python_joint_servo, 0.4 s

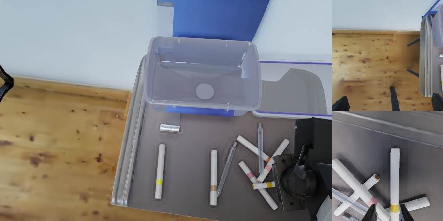R joints -3 71 37 -46 6 76, 213 -257 57, 18 -11 -98, -97 -20 -16, 29. L joints 13 77 98 -84 7 12, 274 273 316, 46 -2 -89, -1 -100 2, 93. Camera 102 -16 704, 36 3 -93, 8 -100 0
right.servo_j([-0.048, 1.232, 0.646, -0.797, 0.102, 1.325])
right.gripper.move(0.029)
left.servo_j([0.230, 1.345, 1.715, -1.472, 0.123, 0.207])
left.gripper.move(0.093)

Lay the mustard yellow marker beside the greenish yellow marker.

right.servo_j([-0.043, 1.502, 0.718, -0.798, 0.109, 1.325])
right.gripper.move(0.030)
